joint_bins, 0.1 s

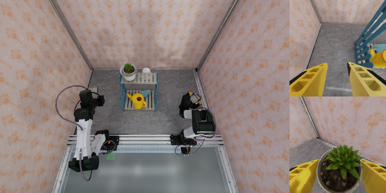R joints 0 85 19 45 49 21, 322 -430 111, 61 -76 -24, -79 -61 -8, 86. L joints 10 46 57 -52 1 0, 248 330 256, 76 7 -65, 10 -100 0, 44. Camera -160 -4 985, 50 0 -87, 0 -100 -1

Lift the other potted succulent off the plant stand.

128 128 128 128 128 128 205 128 128 128 128 128 128 119
